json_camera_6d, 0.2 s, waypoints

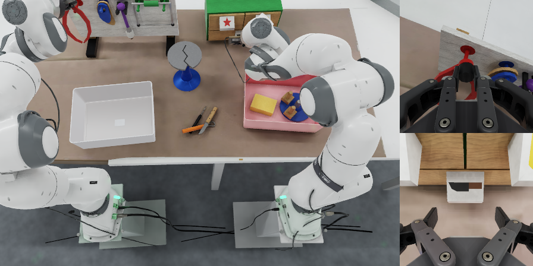R 198 -405 1285, -2 -18 98, 100 -5 1, 88. L -484 -468 1061, 0 -43 90, 93 -34 -17, 24. Camera 1110, -1 -38 -92
{"right": {"position": [0.198, -0.405, 1.285], "rotation": [-0.047, -0.982, -0.184, 0.999, -0.049, 0.007], "gripper": 0.088}, "left": {"position": [-0.484, -0.468, 1.061], "rotation": [-0.374, -0.836, -0.402, 0.927, -0.336, -0.165], "gripper": 0.024}}

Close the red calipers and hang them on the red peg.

{"right": {"position": [0.198, -0.405, 1.285], "rotation": [-0.046, -0.982, -0.185, 0.999, -0.049, 0.008], "gripper": 0.087}, "left": {"position": [-0.485, -0.480, 1.071], "rotation": [-0.376, -0.835, -0.401, 0.927, -0.337, -0.167], "gripper": 0.000}}
